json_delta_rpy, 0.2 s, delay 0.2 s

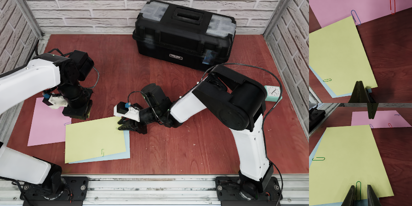R 219 114 17, -10 88 -47, 99 10 -1, 22. L 226 230 83, -1 -1 -100, 99 -15 -1, 0. Camera -118 -6 707, 53 0 -85, 0 -100 0

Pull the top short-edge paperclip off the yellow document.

{"right": {"position": {"x": -1.5, "y": -1.7, "z": -3.9}, "rotation": {"roll": -0.8, "pitch": 0.4, "yaw": -0.4}, "grip": 0.12}}
